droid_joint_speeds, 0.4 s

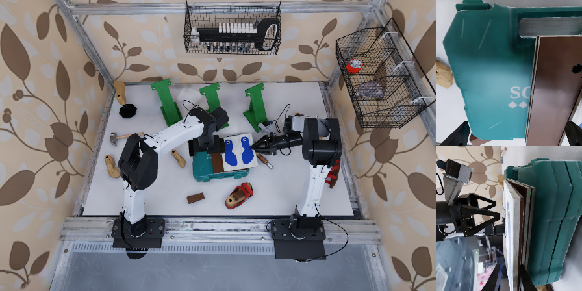R joints -1 127 75 -73 -75 -36, 314 -150 93, -14 97 -21, 2 -21 -98, 18. L joints -43 117 97 -71 0 -49, 287 43 97, -2 1 -100, 11 -99 -1, 94. Camera -122 -27 947, 47 3 -88, 1 -100 -2

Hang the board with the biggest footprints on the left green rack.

[0.00, -0.02, -0.02, 0.03, 0.01, 0.01, 1.00, 0.00, 0.00, -0.01, 0.00, 0.00, 0.00, 0.00]
